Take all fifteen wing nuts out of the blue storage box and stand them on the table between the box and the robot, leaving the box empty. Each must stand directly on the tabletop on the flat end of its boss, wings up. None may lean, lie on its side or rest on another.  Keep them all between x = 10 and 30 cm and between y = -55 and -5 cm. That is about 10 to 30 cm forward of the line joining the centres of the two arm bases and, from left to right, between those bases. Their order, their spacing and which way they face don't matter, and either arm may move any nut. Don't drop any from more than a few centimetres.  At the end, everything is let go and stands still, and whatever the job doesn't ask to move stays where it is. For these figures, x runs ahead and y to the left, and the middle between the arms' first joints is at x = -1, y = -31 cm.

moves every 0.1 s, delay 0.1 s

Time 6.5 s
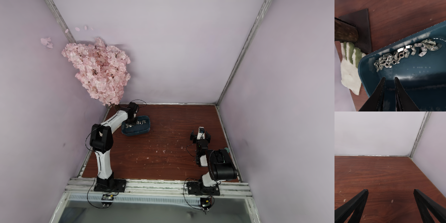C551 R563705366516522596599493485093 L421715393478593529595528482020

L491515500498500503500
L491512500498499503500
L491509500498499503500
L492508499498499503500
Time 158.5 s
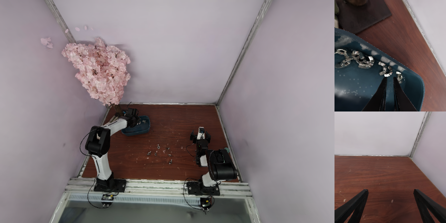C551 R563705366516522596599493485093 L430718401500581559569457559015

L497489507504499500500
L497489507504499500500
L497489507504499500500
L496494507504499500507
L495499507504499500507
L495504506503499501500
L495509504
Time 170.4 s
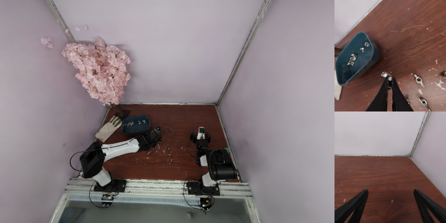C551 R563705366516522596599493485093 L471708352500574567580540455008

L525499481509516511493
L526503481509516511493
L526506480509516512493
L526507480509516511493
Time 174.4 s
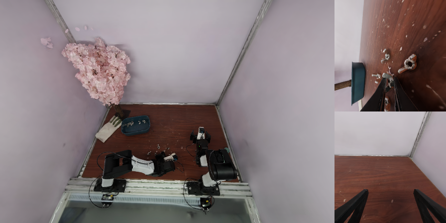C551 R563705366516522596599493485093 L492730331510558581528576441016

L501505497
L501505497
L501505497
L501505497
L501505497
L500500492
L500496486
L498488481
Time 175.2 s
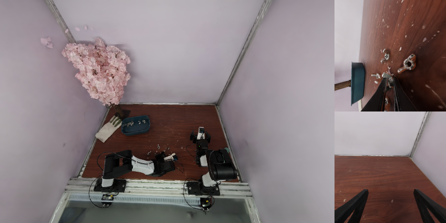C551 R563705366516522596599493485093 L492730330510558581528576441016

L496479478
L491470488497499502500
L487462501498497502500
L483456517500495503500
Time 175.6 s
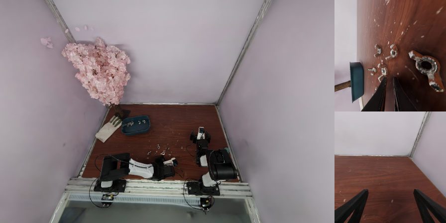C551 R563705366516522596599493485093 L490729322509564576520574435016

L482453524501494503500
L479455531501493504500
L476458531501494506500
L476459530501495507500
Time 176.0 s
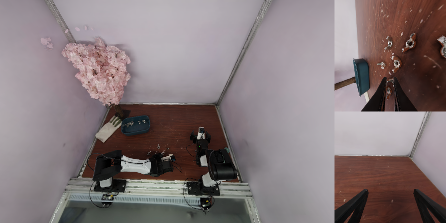C551 R563705366516522596599493485093 L484722328502567574519572434016

L476459530501496507500
L476459530501497507500
L475459531500497507500
L475459531500497507500
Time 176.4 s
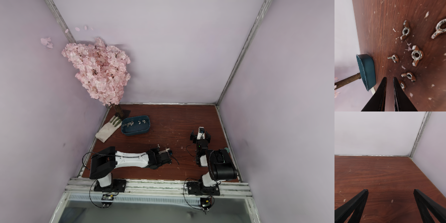C551 R563705366516522596599493485093 L477717335492570571514571431016

L475459531500497507500
L474460530499497507500
L472461529499497507500
L472462530499497507500
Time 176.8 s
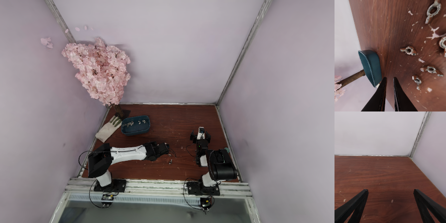C551 R563705366516522596599493485093 L470712343484573566510568427016

L471463530499497507500
L470465530498497507500
L470466530498497507500
L469469530497498507500
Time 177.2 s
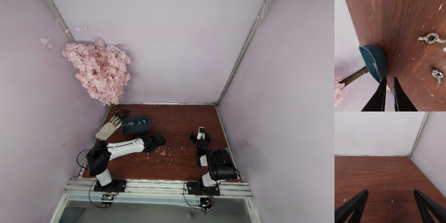C551 R563705366516522596599493485093 L462707351476576561508564423016

L469471529497498507500
L468475529496498508500
L468478529495498508500
L468483529494498508500
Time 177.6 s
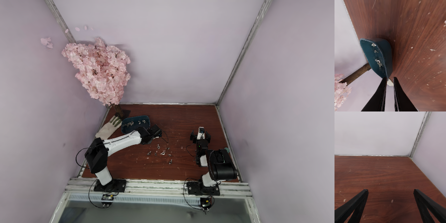C551 R563705366516522596599493485093 L454703359470578554507559419016

L467485528494498508500
L467486528494498508500
L467485528494499507500
L467486528494499507500
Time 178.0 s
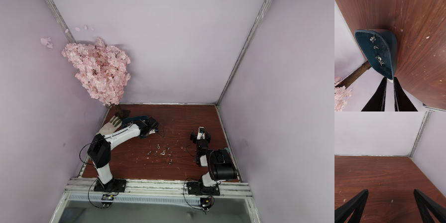C551 R563705366516522596599493485093 L446704367463581546506551414016

L467487528493498507500
L467489528493498506500
L467491527493498506500
L465493525493498506500
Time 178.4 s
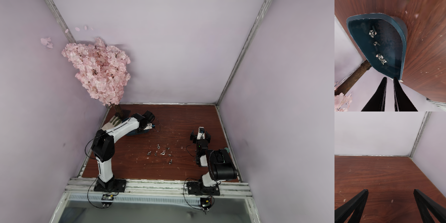C551 R563705366516522596599493485093 L438705376459583537507543410016

L465493525493499505500
L466494525492499505500
L466494525492499505500
L466495524492498504500
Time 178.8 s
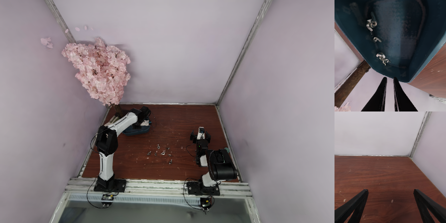C551 R563705366516522596599493485093 L430708385456585528508535407016

L465497522492498504500
L465497521492498504500
L466497520492499504500
L473494513494500503500
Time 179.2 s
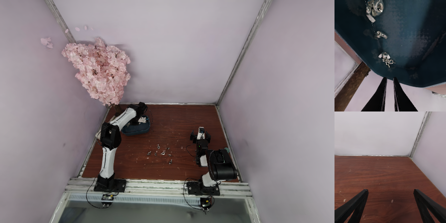C551 R563705366516522596599493485093 L423712393454587519510527404016

L475494510494500503500
L477493508495500503500
L478493510496499503500
L477494507497499503500
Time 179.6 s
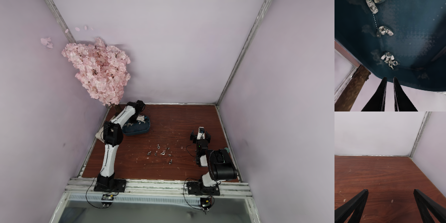C551 R563705366516522596599493485093 L419714397454588514510521403016

L478494505497499503500
L481493503498499503500
L483492504499499503500
L484493504500499503500
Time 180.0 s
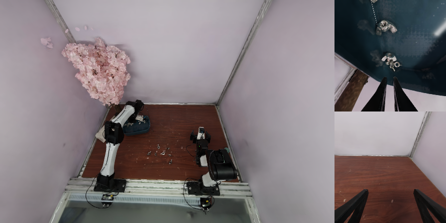C551 R563705366516522596599493485093 L417717398454588511511518402016

L483494504
L483493504
L484491504501499503500
L486491504501499503500
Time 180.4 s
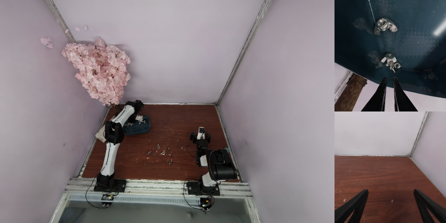C551 R563705366516522596599493485093 L415718398454588510511517402016

L487490504501499503500
L487489503501499503500
L487486503502499503500
L487486502502499503500
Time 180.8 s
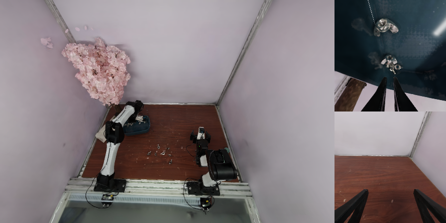C551 R563705366516522596599493485093 L415719398454588509511516402016

L487486502502499503500
L487486502502499503500
L487486502502499503500
L487486502502499503500
L488486502502499503500
L490486502502500503500
L494488502
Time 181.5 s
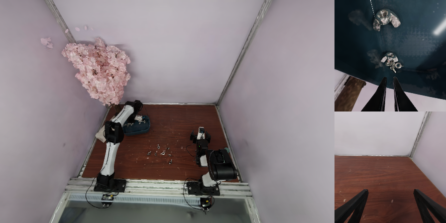C551 R563705366516522596599493485093 L413718399453588509512516402016

L497489502
L498490502
L498490501
L498490501
L498490502
L498490502
L498490502
L498490502
L498490502
L499491501
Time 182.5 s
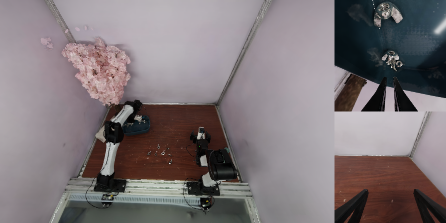C551 R563705366516522596599493485093 L412718399452587509511516402016

L499492501
L500493500
L500493500
L500493500
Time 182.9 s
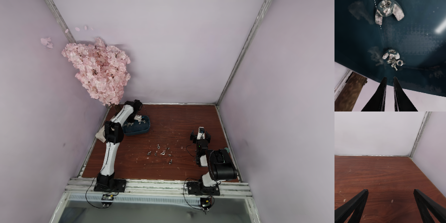C551 R563705366516522596599493485093 L412717399451587509511517402016

L503491500505496495500
L505489500509493491500
L508487500513490486500
L510488501516487482500
L513490505518485480500
L515493506518485479500
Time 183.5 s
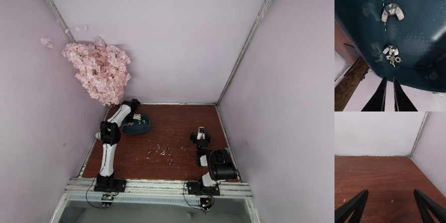C551 R563705366516522596599493485093 L413713397460591514522524405016

L516495508518485478500
L517495508518485477500
L517494509518485476500
L518493510519486475500
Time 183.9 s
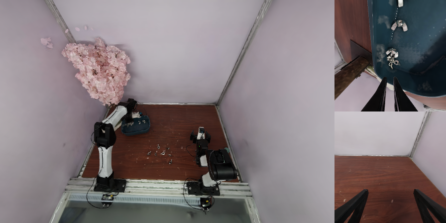C551 R563705366516522596599493485093 L415711396474594521539530413016

L518493511518486475500
L519493512518487474500
L520494513518487474500
L520495512518488473500
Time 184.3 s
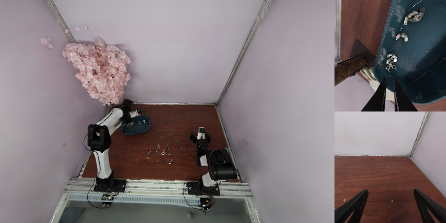C551 R563705366516522596599493485093 L417710395490595531556531423016

L520494513518489473500
L520493514518489472500
L521492515519490472500
L521492515519491471500
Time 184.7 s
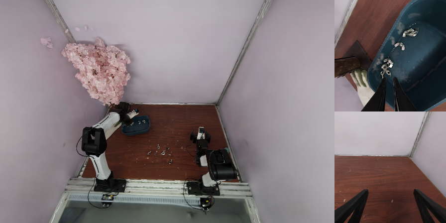C551 R563705366516522596599493485093 L420711394506591540571525434016

L522492515518492471500
L521491517518493470500
L522492517518494470500
L522492516518495470500
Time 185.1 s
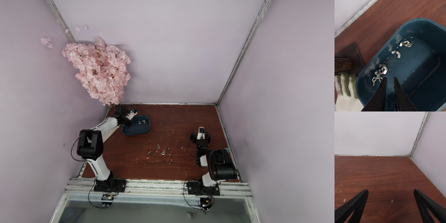C551 R563705366516522596599493485093 L423713394522584550581513443016

L523496517517497474500
L522496518515499479500
L520495518514500484500
L517497516511500487500
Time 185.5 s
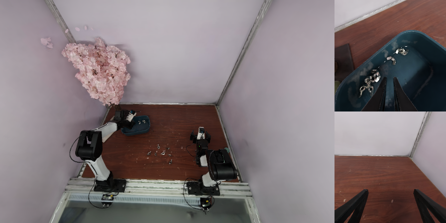C551 R563705366516522596599493485093 L427715395534574558585502447016

L515503512508501490500
L514508509505501493500
L513512507504502494500
L512514505503502495500
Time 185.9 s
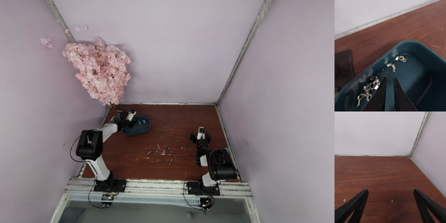C551 R563705366516522596599493485093 L428715398536569562586501449016

L512515505502502495500
L512512504502502496500
L512509503502502496500
L512506503502502496500
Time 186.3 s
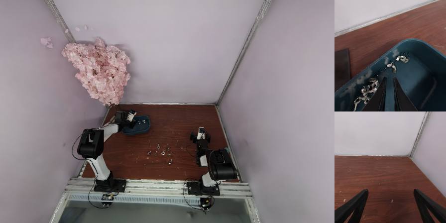C551 R563705366516522596599493485093 L428717399536569563586500450016

L511506502502502496500
L511506502502503496500
L511507502502503497500
L511507501502503497500
L511507501502503497500
L511507501502503497500
L511507501502503497500
L511507501502503497500
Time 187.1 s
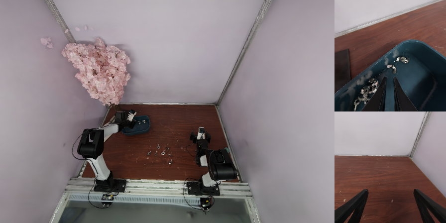C551 R563705366516522596599493485093 L428717399537568563586500449016

L510506501501502497500
L507502502502502497500
L503498503
L501497502
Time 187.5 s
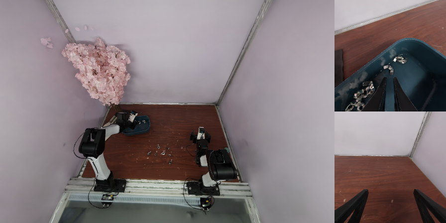C551 R563705366516522596599493485093 L431719399540567563585499447016

L500498501
hold
hold
hold
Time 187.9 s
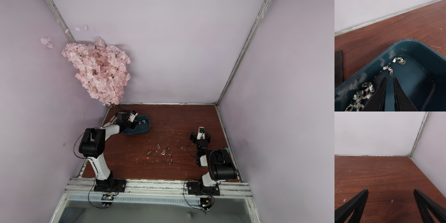C551 R563705366516522596599493485093 L431719399540567563585499447016

hold
L501503503501501499500
L503507504501503498500
L504511504502504498500
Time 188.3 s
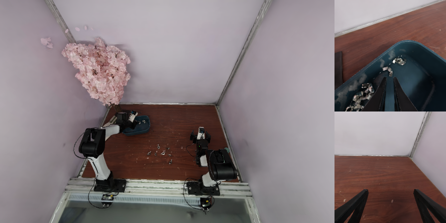C551 R563705366516522596599493485093 L432719399542566563584498446016

L505512504502505498500
L504510505503504499500
L503508505503504500500
L502508505503503501500
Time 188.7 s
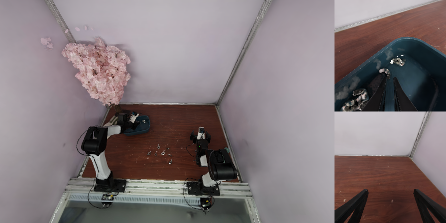C551 R563705366516522596599493485093 L434724400545564562582496444016

L502508505502502501500
L501508505
L501508504
L501507505
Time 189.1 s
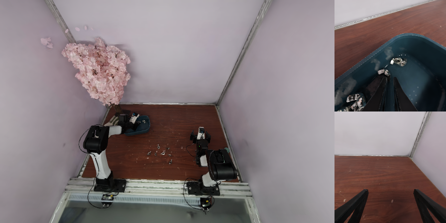C551 R563705366516522596599493485093 L434727400546564561582496443016

L501506505
L501506505
L501505505
L501504505
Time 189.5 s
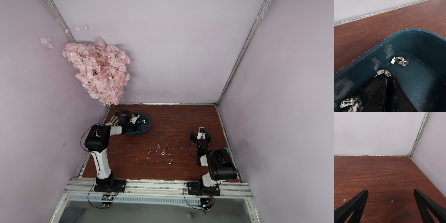C551 R563705366516522596599493485093 L434730401546564561582496443016

L500503505
L500501505
L500501504
L500502503
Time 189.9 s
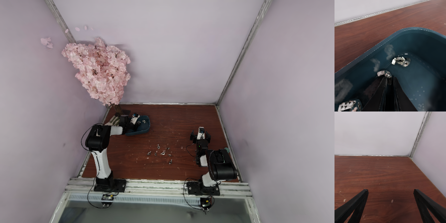C551 R563705366516522596599493485093 L434730402546563562582496443016

L500502503
L500501503
L500502502
L500502502
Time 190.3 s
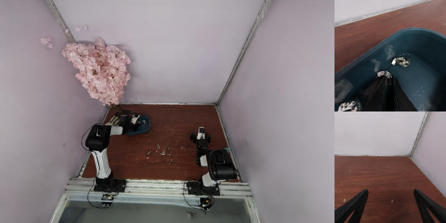C551 R563705366516522596599493485093 L434730402546563562582496443016

L500502502
L500502502
L500502502
L500502502
L500501502
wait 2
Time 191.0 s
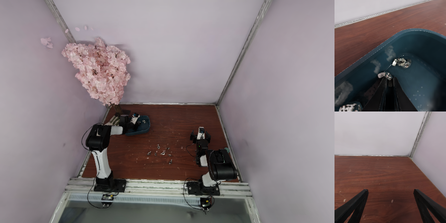C551 R563705366516522596599493485093 L434730402546563563582497443016

hold
hold
hold
hold
L499502499
